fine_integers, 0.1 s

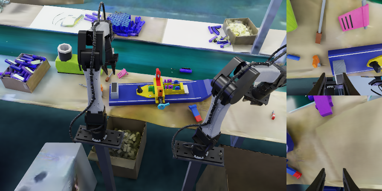R 248 -415 97, 31 15 -94, -18 -96 -21, 34. L 317 248 95, -16 -13 -98, 16 -98 10, 33. Camera -579 -89 970, 66 12 -74, 19 -98 0
24786,-41519,9734,-29054,3130,-4423,3402,31701,24782,9461,30074,2245,-2617,3304

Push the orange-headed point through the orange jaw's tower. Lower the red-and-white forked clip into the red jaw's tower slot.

23488,-49013,7400,-30131,2107,-5969,3464,29190,29256,8612,30578,691,-3872,3348
